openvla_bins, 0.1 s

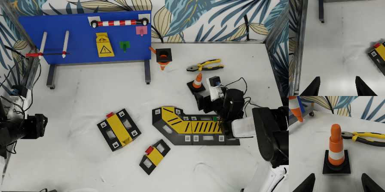R 252 -18 933, -33 -53 78, 93 -34 16, 76. L -342 77 699, 3 -11 99, 100 0 -3, 57. Camera 861, -2 -48 -88

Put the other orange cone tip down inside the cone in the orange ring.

125 125 133 128 128 128 209 128 128 128 128 128 128 164
